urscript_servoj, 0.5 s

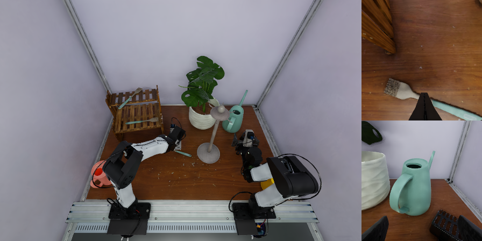R joints 4 90 10 76 12 -3, 364 -312 149, 99 -12 -7, -12 -99 6, 91. L joints -37 102 62 -21 -20 -31, 362 104 66, 55 0 -83, -2 -100 -1, 0. Camera -116 52 883, 63 0 -78, 0 -100 0
servoj([0.0675, 1.5681, 0.1809, 1.3291, 0.2034, -0.0480]) # right
rq_move(0) # right
servoj([-0.6388, 1.7747, 1.0756, -0.3725, -0.3458, -0.5431]) # left
rq_move(255) # left

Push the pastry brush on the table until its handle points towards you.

servoj([-0.6913, 1.9992, 1.4147, -0.7102, -0.2277, -0.6573]) # left
